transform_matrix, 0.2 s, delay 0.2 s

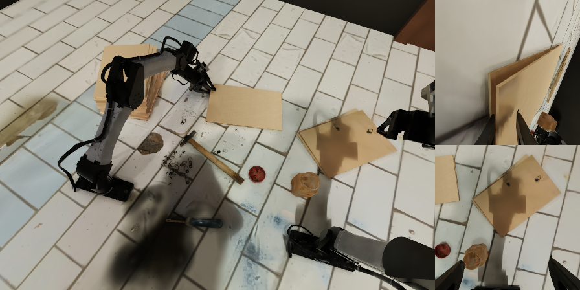R 272 -427 307, 46 0 -89, 0 -100 0, 92. L 528 134 22, 10 -77 -64, 15 -62 77, 21. Camera -95 -56 721, 45 11 -88, 27 -96 2
right matrix: 0.886 -0.003 0.463 0.272 -0.004 -1.000 0.002 -0.427 0.463 -0.003 -0.886 0.307; gripper: 0.092
left matrix: 0.985 0.146 0.096 0.528 0.167 -0.621 -0.766 0.134 -0.052 0.770 -0.636 0.022; gripper: 0.021

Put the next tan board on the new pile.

right matrix: 0.886 -0.003 0.464 0.272 -0.004 -1.000 0.002 -0.427 0.464 -0.004 -0.886 0.307
left matrix: 0.973 0.171 0.156 0.519 0.228 -0.602 -0.765 0.167 -0.037 0.780 -0.625 0.068; gripper: 0.041
